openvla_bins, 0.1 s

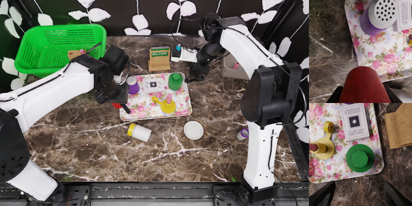R 133 -123 754, -42 40 81, 10 -87 48, 75. L -138 -17 699, 4 26 96, 100 7 -6, 57. Camera 719, 1 -45 -89

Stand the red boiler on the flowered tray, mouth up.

128 128 128 128 128 128 204 137 128 130 128 127 126 124
